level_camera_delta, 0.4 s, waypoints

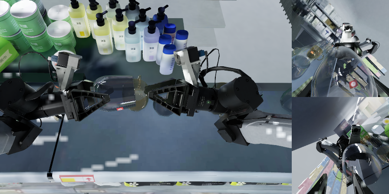R 20 427 253, -97 -23 -1, -17 70 69, 43. L -84 459 267, 98 -11 16, 3 -72 -70, 84. Camera 709, 2 87 49, 100 -2 0

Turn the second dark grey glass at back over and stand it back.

R438496499499500501500 L498495498501500499484
